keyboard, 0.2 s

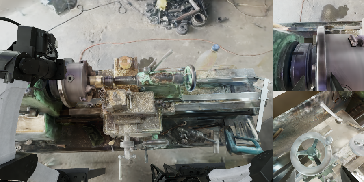R 88 764 -19, -42 59 69, -81 -59 1, 65. L -293 538 311, -5 89 45, 100 5 2, 35. Camera 1766, -1 92 39, 100 1 0

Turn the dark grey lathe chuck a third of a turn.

R> x1 L> f1 w1
